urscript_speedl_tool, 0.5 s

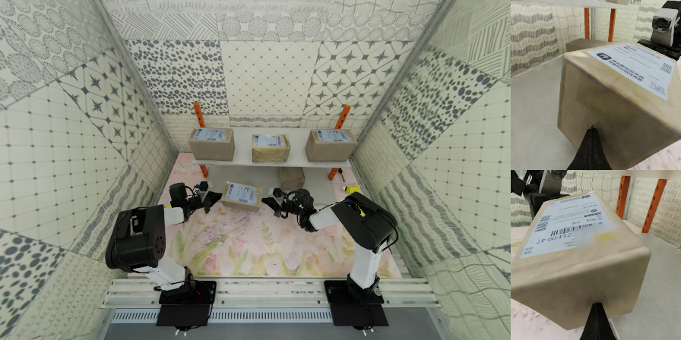R 38 676 371, -93 16 34, 33 -6 94, 0. L -154 658 387, 89 18 43, 44 -5 -90, 0. Camera 783, 0 77 63, 100 0 0

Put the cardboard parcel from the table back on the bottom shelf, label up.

speedl(in_tool([-0.010, 0.048, 0.114, -0.25, -0.04, 0.31]), a=5) # right
rq_move(255) # right
speedl(in_tool([-0.003, -0.117, -0.028, 0.35, 0.01, -0.30]), a=5) # left
rq_move(255) # left
